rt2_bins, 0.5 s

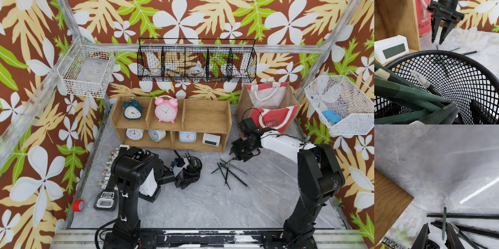R 358 -137 48, 16 32 -93, -79 -52 -32, 23. L 282 66 47, 34 -92 -19, -94 -35 1, 83. Camera -124 97 872, 64 -1 -77, 0 -100 1

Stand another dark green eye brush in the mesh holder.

0 128 128 117 128 128 128 195 128 128 128 128 128 128 44
